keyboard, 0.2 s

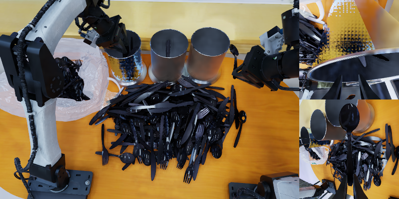R 218 477 326, -40 82 42, 80 53 -28, 11. L -103 554 496, 48 88 -3, 20 -7 98, 29. Camera 729, -3 88 47, 100 3 0

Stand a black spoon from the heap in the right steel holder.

R> a10 r20 w22 k3 e4 j4 x4 L> r13 s7 i6 e7 x1
